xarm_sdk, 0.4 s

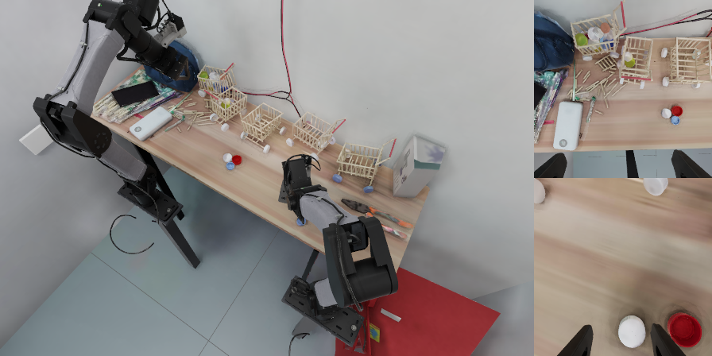R 250 -87 62, 49 25 -84, 34 -94 -7, 52. L 279 352 313, 47 -2 -88, -1 -100 1, 92. Camera -186 -247 907, 44 27 -86, 53 -85 0
right.set_servo_cartesian([250.2, -87.4, 62.1, -175.0, -33.0, 17.5])
right.set_gripper_position(477)
left.set_servo_cartesian([278.7, 351.5, 313.4, 179.1, -28.0, -0.1])
left.set_gripper_position(850)

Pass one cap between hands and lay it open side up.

right.set_servo_cartesian([244.6, -92.1, 42.6, -177.4, -29.5, 18.7])
right.set_gripper_position(474)
